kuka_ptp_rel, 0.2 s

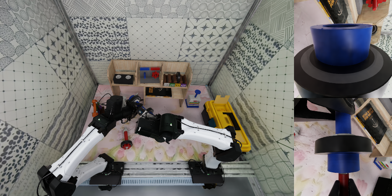R joints 79 101 111 -85 43 25, 181 28 306, 69 7 -72, 55 -69 46, 14. L joints -29 55 55 -26 17 -79, 272 104 303, 60 -68 -42, 26 -33 91, 24. Camera -122 72 881, 62 -1 -78, 0 -100 1

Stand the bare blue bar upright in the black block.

R: PTP_REL {A1 1.13, A2 1.74, A3 0.88, A4 -2.00, A5 3.51, A6 0.47}
R: GRIP(0.0)
L: PTP_REL {A1 -0.05, A2 0.04, A3 0.02, A4 0.02, A5 -0.07, A6 -0.02}
L: GRIP(0.0)
